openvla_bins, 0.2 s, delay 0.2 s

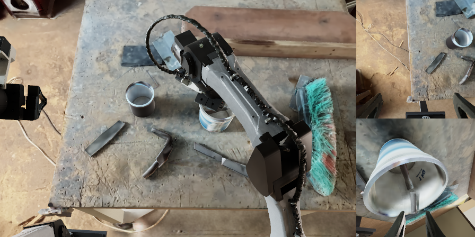R 120 -53 800, 38 24 89, 46 -89 5, 29. L -325 -37 619, 3 -7 100, 100 6 -3, 93. Camera 864, 0 -40 -92

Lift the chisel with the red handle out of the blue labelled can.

128 128 127 128 128 127 77 128 128 128 128 128 128 255
